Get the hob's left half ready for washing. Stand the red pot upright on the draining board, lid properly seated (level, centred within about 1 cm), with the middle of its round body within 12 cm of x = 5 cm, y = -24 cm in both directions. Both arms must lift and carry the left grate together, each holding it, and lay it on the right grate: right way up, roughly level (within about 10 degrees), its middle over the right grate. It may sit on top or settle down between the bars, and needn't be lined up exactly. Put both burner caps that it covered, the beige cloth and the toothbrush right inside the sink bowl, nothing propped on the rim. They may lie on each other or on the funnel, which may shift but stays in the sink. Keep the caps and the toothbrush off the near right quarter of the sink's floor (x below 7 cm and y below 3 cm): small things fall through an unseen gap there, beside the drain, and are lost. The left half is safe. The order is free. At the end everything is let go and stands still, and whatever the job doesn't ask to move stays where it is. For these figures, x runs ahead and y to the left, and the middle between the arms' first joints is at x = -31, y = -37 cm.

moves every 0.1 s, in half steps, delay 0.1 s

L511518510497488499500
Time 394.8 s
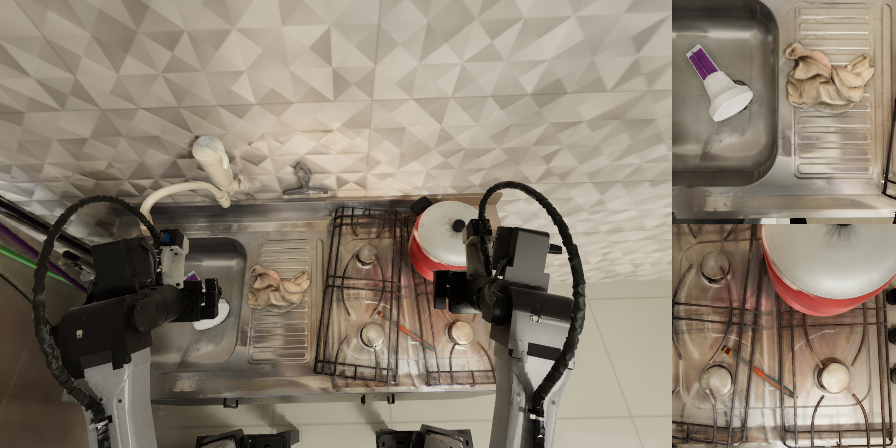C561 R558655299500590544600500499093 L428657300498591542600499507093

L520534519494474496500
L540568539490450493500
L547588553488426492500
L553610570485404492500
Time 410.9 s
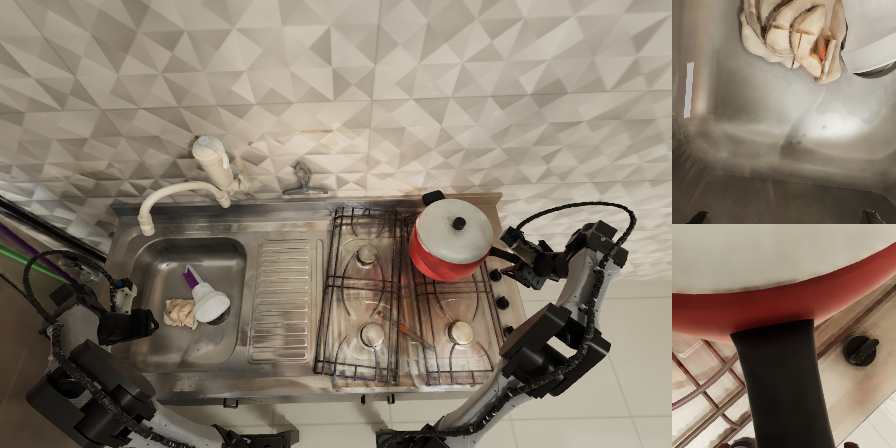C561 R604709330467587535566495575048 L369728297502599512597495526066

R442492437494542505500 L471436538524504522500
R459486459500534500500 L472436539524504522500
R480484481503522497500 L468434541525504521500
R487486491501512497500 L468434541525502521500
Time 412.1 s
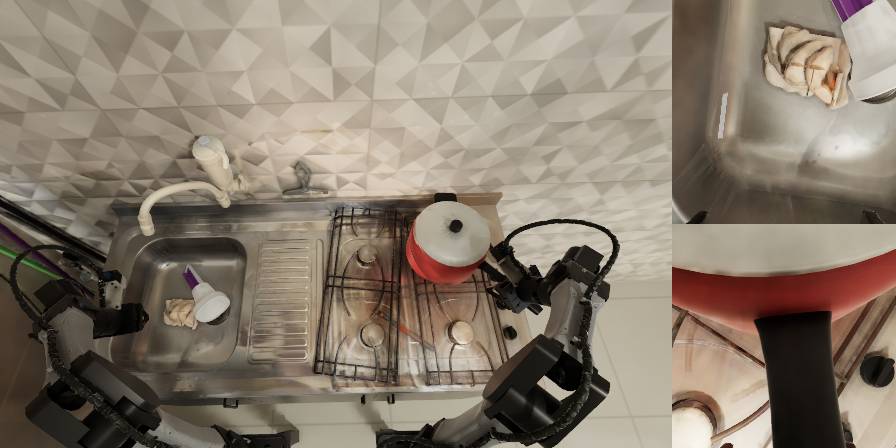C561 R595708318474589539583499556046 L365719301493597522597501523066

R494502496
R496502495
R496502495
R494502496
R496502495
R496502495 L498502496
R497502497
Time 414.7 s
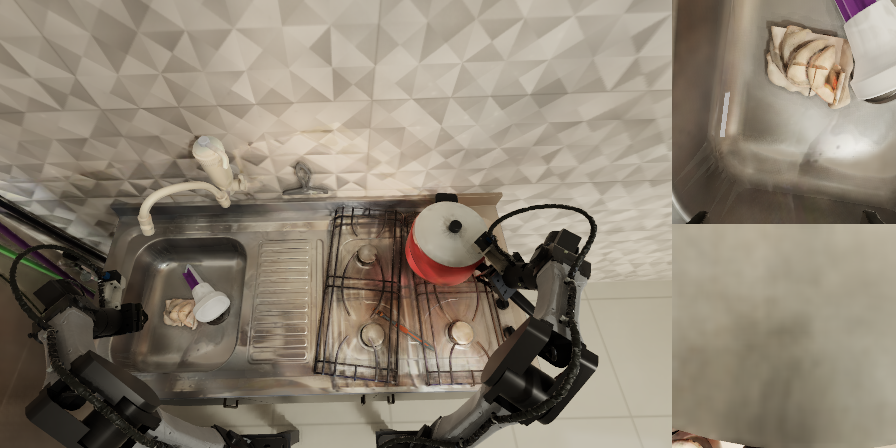C561 R589711325468588534577503564028 L365719301493597522597502524066

R506500508503500497472
R506500508504500498472
R504500505
R504500505
R504500505
R504500505
R504500505
R504500505
R504500505
R504500505
R504500505
R504500505
R504500505
R503500505
R504500505
R504500505
R502500504
R497464512512500501490
R492428521520500506490
R481376522533504509490
R468324521543506513490
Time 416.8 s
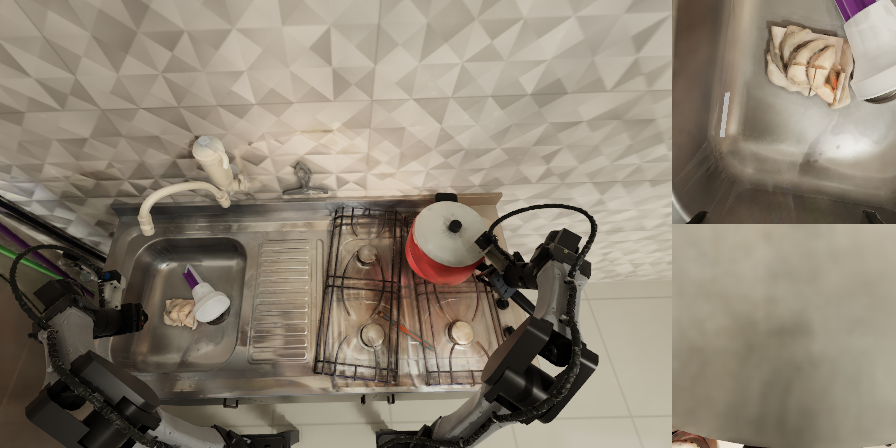C561 R589711326468588535576502564028 L365719301493597522597502524066

R440286517551510516490
R416248515560512514490
R368248515564512514490
R322266514565508516490
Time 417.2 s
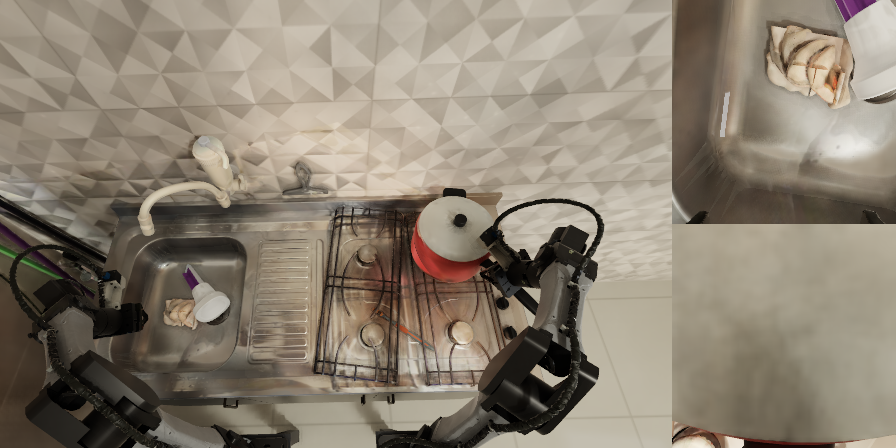C561 R589702325474588539583499556028 L365719301493597522597502524066

R277304518562504520490
R262338520557502522490
R274352526556510525490
R295348533559522523490
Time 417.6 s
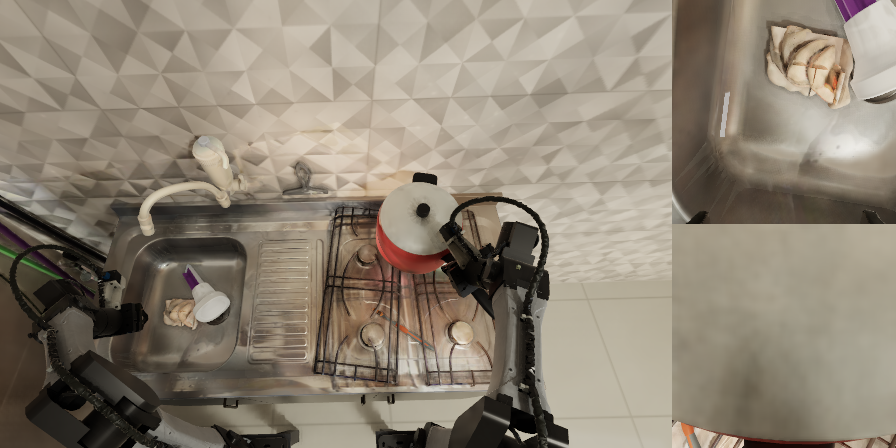C561 R558690322474585545584497554028 L365719301493597522597502524066

R314332546565534525490
R320314559573542530490
R319304566576546535490
R314300571579550543490
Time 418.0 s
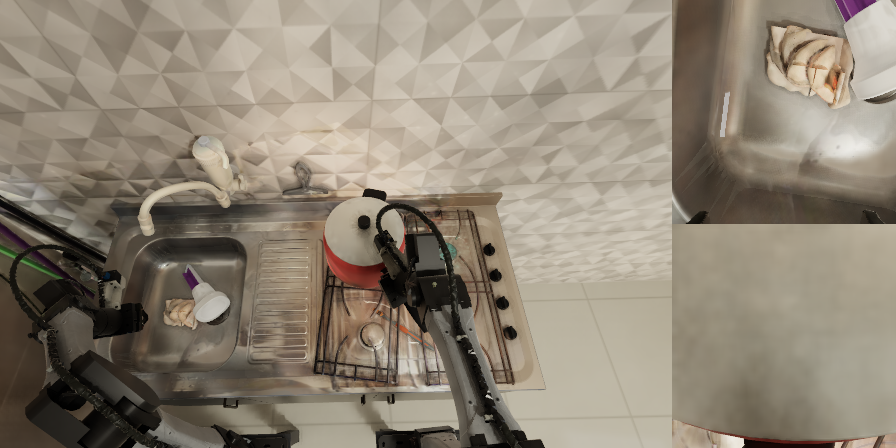C561 R526693316479589540588500547028 L365719301493597522597502524066

R314302571576552546490
R313304576573556548490
R311308583569558549490
R316306583569562549490
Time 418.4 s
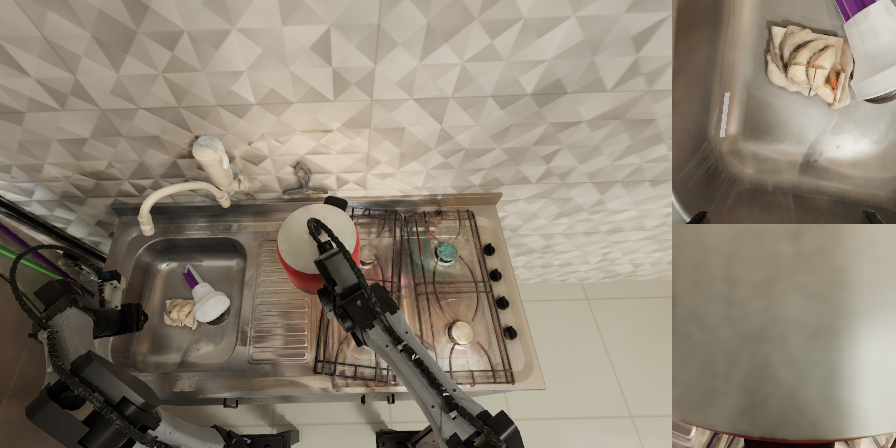C561 R496694310484590541592499539028 L365719301493597522597502524066

R324306577568562548490
R332310571567562544490
R359332572565558540490
R385354571563556537490
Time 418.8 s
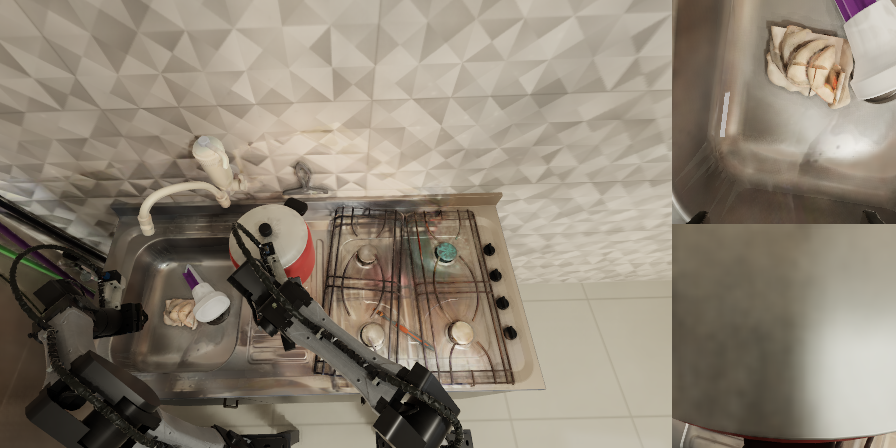C561 R464695309486589543596502527028 L365719301493597522597502524066

R435390574563550532490
R473418581563548526490
R497432585564542523490
R501438597566538524490
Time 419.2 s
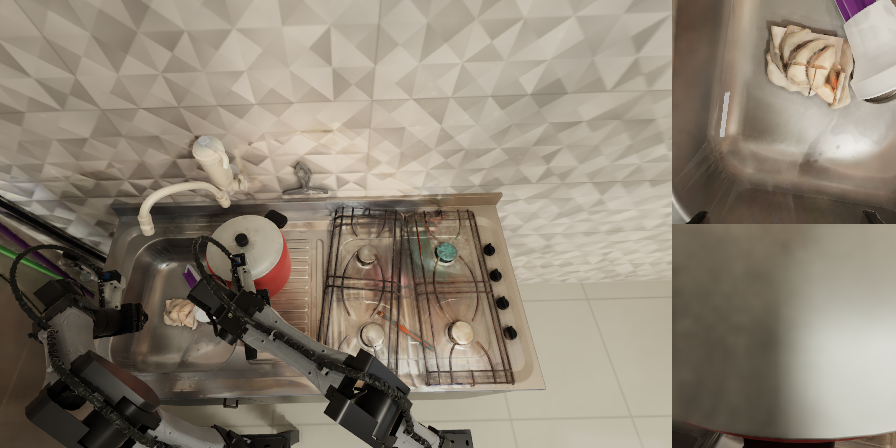C561 R450705306488590542598504519028 L365719301493597522597502524066

R501444592560532521490
R494446587555524519490
R492438579550520517490
R502462561536516507490
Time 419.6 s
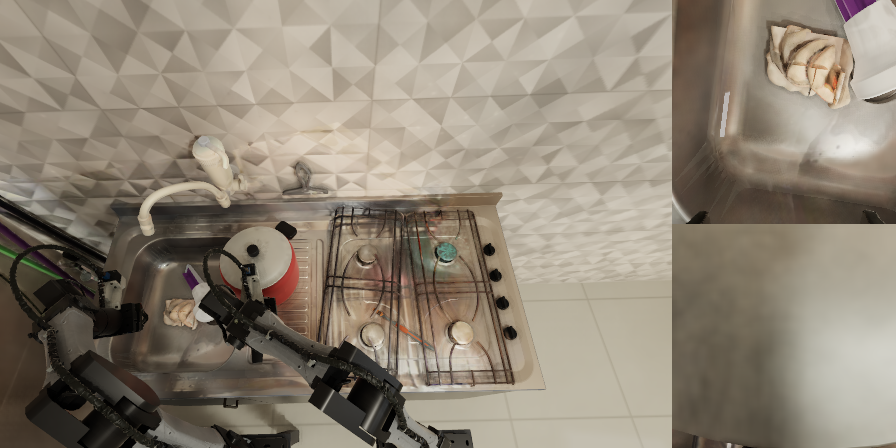C561 R452718307491590543599503515028 L365719301493597522597502524066

R515474542527514501490
R523488527517512494490
R533500509507508490490
R539512498500508485490
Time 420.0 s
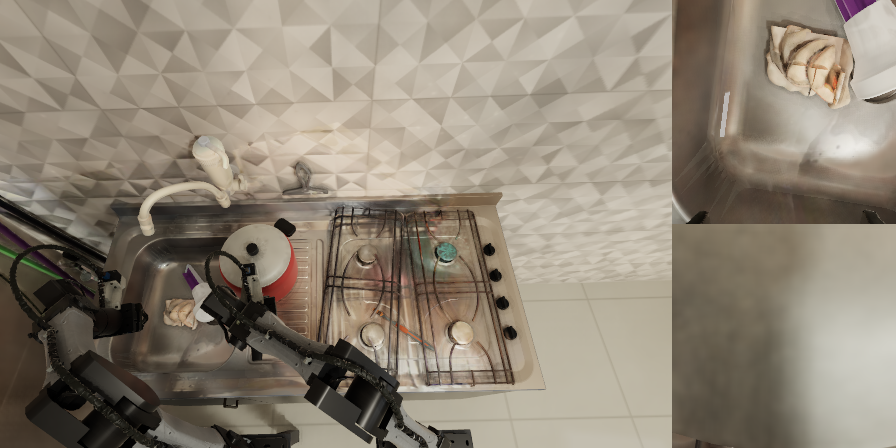C561 R451721308490588546599503515028 L365719301493597522597502524066

R539508498500508487490
R539504498500508487490
R539504499501508488540
R539504499501508488540
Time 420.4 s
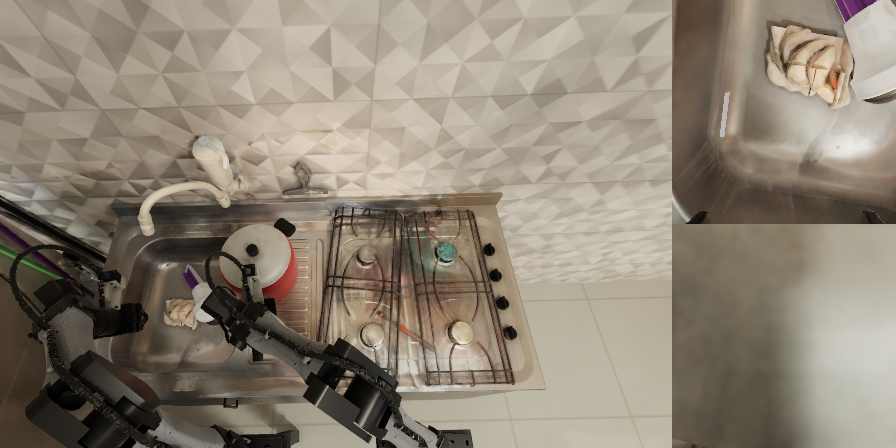C561 R451721308490588546599503515031 L365719301493597522597502524066

R539504498500508487539
R544506495500508485509
R541504494500506485500
R537502494500506485500
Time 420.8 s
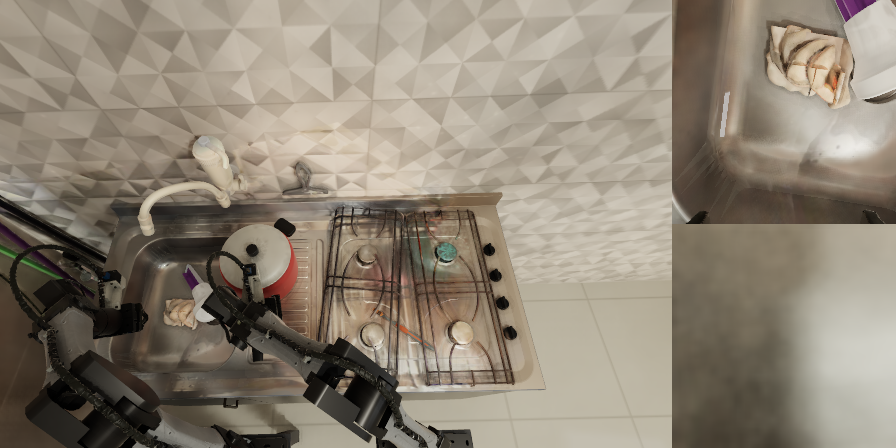C561 R451722309490588547599503514074 L365719301493597522597502524066

R529498495499504489500
R523498494498502490500
R515498495
R507496497
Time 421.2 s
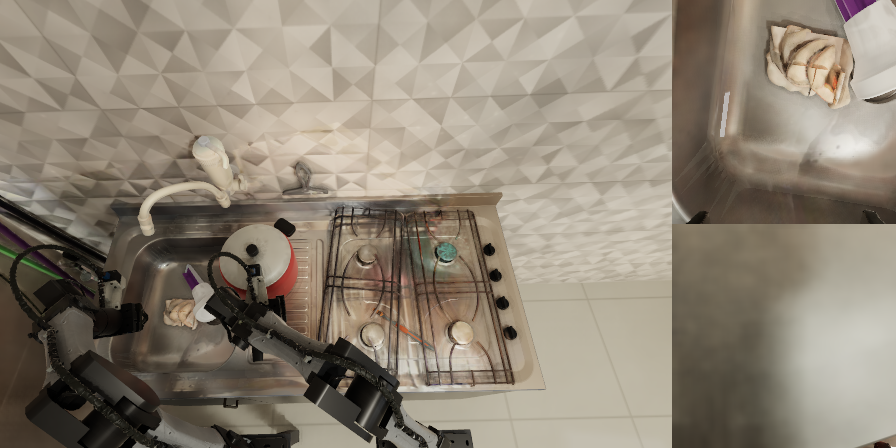C561 R455722308496588546599498511074 L365719301493597522597502524066

R496492500
R489488505503498505500
R487488506503498507500
R487488506503498507500
R487488506503500507500
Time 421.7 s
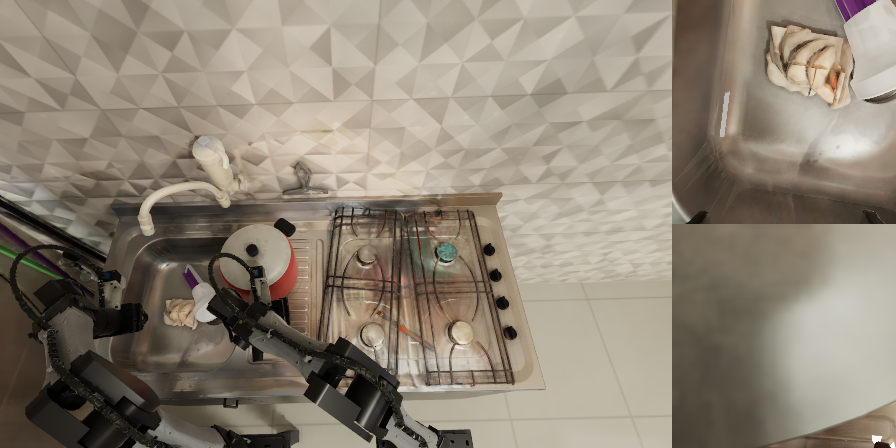C561 R457723308499589545599496511074 L365719301493597522597502524066

R491490504
R494494501
R496498500
hold
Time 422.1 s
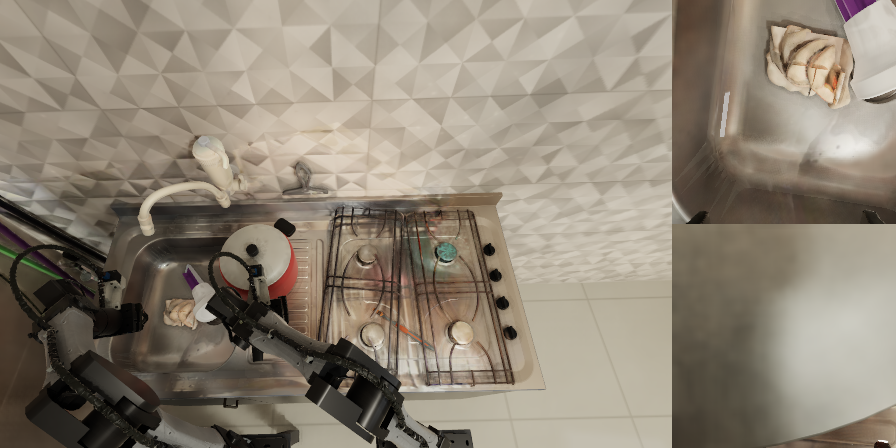C561 R456722308497589546599498511074 L365719301493597522597502524066

hold
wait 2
R500480487 L525492497501502497500
R502456475 L551484492500504496500
R507414453 L601468484498508492500
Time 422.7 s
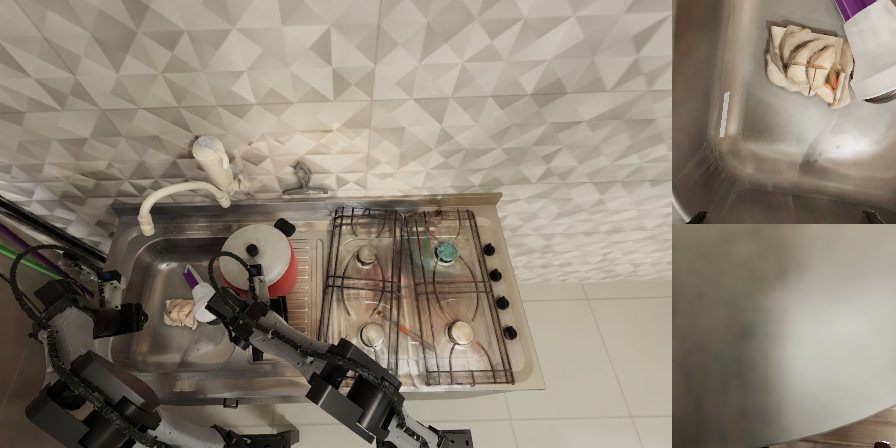C561 R456721308496588547599498511074 L366720300494597521597501523066

R508380432 L639446477498510490500
R516370429 L665428474498512492500
R529376438 L674428470499510489500
R576418469497506497500 L680440465496508486500
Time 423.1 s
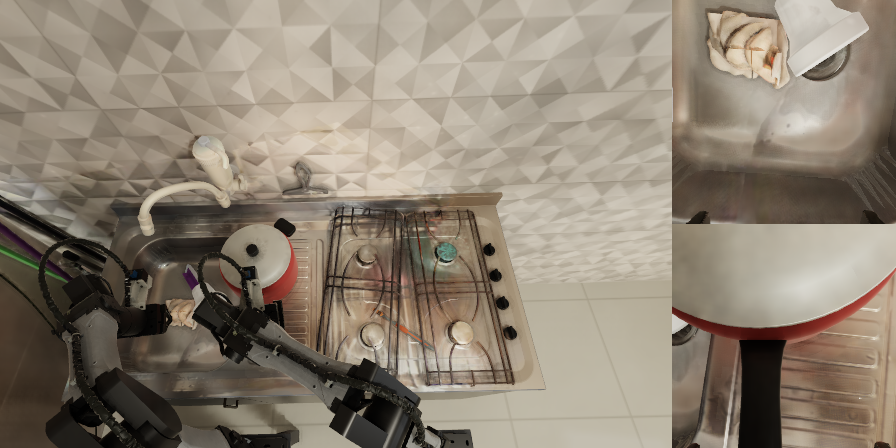C561 R456703300492588547599502513074 L387713299498598520599499515066

R615456495493510499500 L680450461492506482500
R652490518489512501500 L682460460489506481466
R669506536487512506500 L683468457489504481466
R660518549487508510460 L685478456489502481482
